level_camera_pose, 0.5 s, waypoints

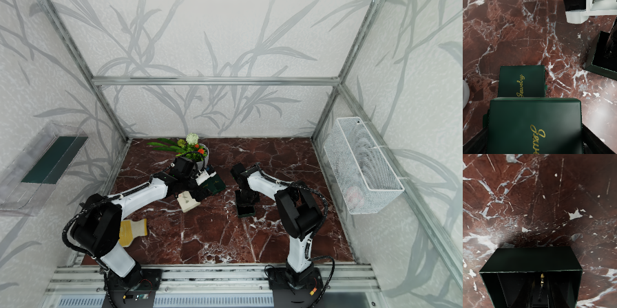R 72 875 411, 0 100 2, 99 0 11, 16. L -114 799 463, 52 77 36, 52 5 -85, 85. Camera 905, 0 77 63, 100 0 0
R518719353500600502599500511016 L471700366552577536552505415085

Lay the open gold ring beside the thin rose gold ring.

R519720352500600502599499511000 L472700366552577536552505415082
